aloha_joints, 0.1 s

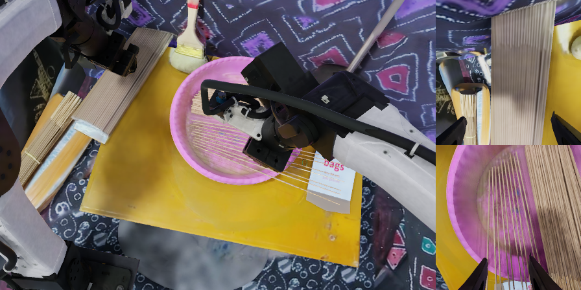R joints 48 114 96 -57 -4 -26, 287 27 103, 11 24 -96, 96 -26 5, 43. L joints 7 113 86 -50 5 21, 422 348 66, 23 -5 -97, -25 -97 -1, 92. Camera 85 60 675, 31 6 -95, 20 -98 0
[0.121, 1.973, 1.505, -0.881, 0.079, 0.367, 1.00, 0.842, 1.998, 1.683, -1.002, -0.066, -0.460, 0.47]

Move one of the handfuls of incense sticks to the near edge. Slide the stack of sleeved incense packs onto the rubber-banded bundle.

[0.121, 1.973, 1.505, -0.881, 0.079, 0.367, 1.00, 0.855, 2.033, 1.707, -0.995, -0.092, -0.495, 0.46]
